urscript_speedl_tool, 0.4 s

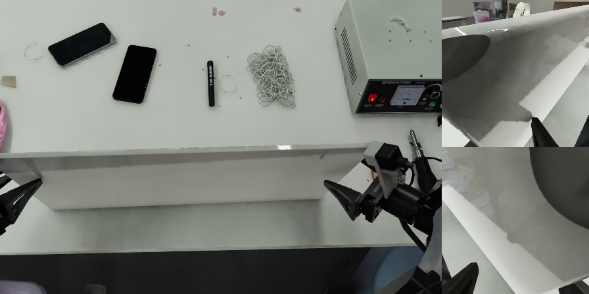R 267 653 282, -70 34 64, 66 -4 75, 80. L -289 649 252, 64 25 72, 74 1 -67, 40. Camera 856, 6 90 44, 100 -6 0

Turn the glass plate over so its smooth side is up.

speedl(in_tool([-0.002, 0.001, 0.001, 0.00, 0.00, 0.01]), a=5) # right
rq_move(78) # right
speedl(in_tool([0.000, 0.000, 0.000, 0.00, 0.00, 0.00]), a=5) # left
rq_move(145) # left
